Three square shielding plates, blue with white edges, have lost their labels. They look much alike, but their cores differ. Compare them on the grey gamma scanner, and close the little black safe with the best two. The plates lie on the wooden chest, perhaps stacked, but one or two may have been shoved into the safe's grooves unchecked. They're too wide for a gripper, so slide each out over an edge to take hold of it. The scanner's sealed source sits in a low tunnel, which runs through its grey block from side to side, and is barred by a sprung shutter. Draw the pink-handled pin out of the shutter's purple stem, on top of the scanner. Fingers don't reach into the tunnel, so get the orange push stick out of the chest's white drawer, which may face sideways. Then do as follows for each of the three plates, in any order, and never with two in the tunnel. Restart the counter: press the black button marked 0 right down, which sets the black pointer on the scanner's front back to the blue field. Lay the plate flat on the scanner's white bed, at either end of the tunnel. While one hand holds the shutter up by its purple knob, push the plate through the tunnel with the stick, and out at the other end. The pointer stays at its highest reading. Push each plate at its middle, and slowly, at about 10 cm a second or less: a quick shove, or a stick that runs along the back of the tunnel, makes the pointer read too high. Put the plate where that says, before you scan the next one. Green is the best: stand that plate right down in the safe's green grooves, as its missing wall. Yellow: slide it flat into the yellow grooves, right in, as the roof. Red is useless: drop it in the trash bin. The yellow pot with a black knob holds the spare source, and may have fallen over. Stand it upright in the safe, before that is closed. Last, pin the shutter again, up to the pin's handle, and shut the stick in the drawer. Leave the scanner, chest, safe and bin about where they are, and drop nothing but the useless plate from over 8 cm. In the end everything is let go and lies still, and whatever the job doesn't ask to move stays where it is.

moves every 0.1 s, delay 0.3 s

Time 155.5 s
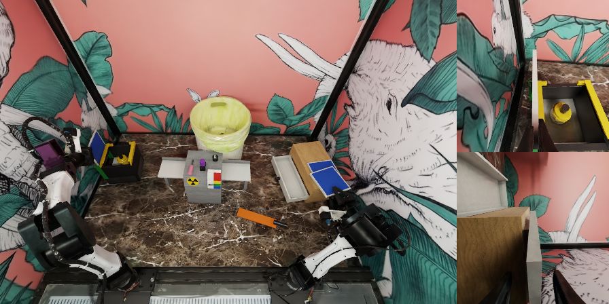C550 R614687359465501594503400502044 L363667392491549587599501510006

L499514499496499499496
L499511498497499499496
L500507497
L500506497
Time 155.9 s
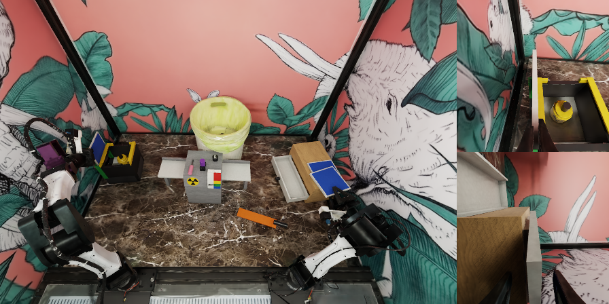C550 R614687359465501594503400502044 L362670393492551586600500509006

L500506497
L500506497
L500505497
L500505498
L500504498
L500504497
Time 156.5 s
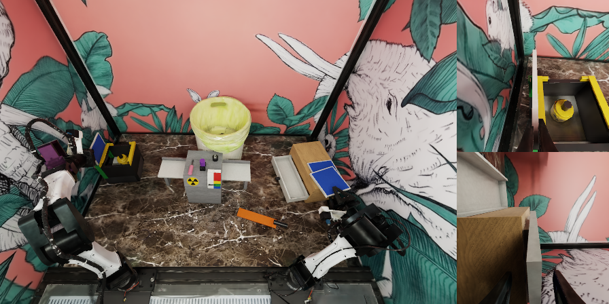C550 R614687359465501594503400502044 L362671393492551586600500509006

L500503497
L500503498
L500503498
L500503498
L500502498
L500502498
L499503498
L499504498
L499507498
L499510498
L499511498
L499513498
L499514498
L499514498
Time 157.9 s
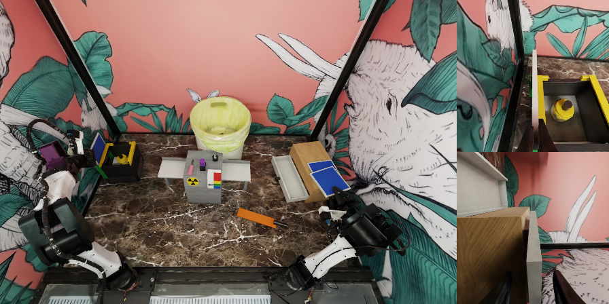C550 R614687359465501594503400502044 L363672393492551586600500510006

L499516498
L498517498
L498516498497500499496
L498517499497500499496
